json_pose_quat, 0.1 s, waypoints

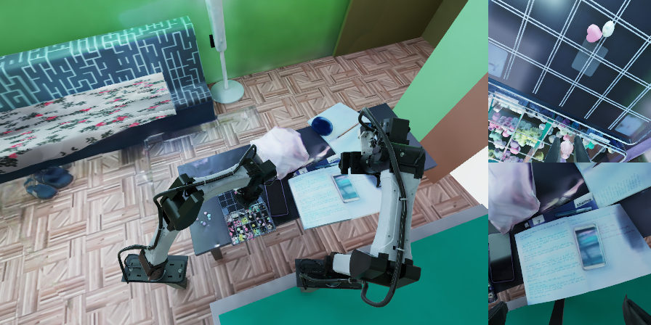R 277 -349 310, 47 1 -88, 2 -100 0, 92. L 248 -11 46, -4 4 -100, 76 -65 -6, 9. Camera -142 -20 993, 52 2 -85, 3 -100 -1
{"right": {"position": [0.277, -0.349, 0.310], "rotation": [0.003, -0.970, -0.009, -0.242], "gripper": 0.092}, "left": {"position": [0.248, -0.011, 0.046], "rotation": [0.027, -0.908, -0.419, 0.007], "gripper": 0.009}}

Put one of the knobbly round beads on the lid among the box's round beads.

{"right": {"position": [0.278, -0.349, 0.311], "rotation": [0.003, -0.970, -0.010, -0.243]}, "left": {"position": [0.224, -0.049, 0.064], "rotation": [-0.003, -0.955, -0.295, 0.001], "gripper": 0.006}}
